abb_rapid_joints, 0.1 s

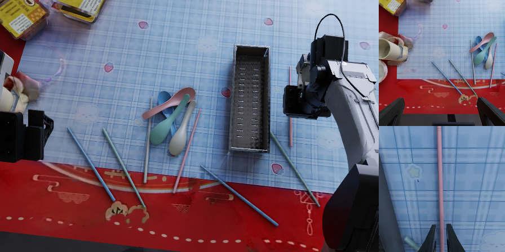R joints 0 125 99 -56 -1 -1, 449 -229 33, 13 2 -99, 2 -100 -2, 15. L joints 13 76 99 -85 5 12, 270 279 306, 47 1 -88, 0 -100 -2, 92. Camera 153 -3 754, 30 4 -95, 11 -99 -1
T_ROB_R: MoveAbsJ [-0.4,125.3,98.8,-56.3,-1.4,-1.3], vmax, fine, tool0;
T_ROB_R: g_MoveTo 15.0;
T_ROB_L: MoveAbsJ [13.4,76.2,98.9,-84.8,5.3,12.2], vmax, fine, tool0;
T_ROB_L: g_MoveTo 92.2;

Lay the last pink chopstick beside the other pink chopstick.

T_ROB_R: MoveAbsJ [0.9,118.1,102.4,-62.2,0.0,1.4], vmax, fine, tool0;
T_ROB_R: g_MoveTo 15.8;
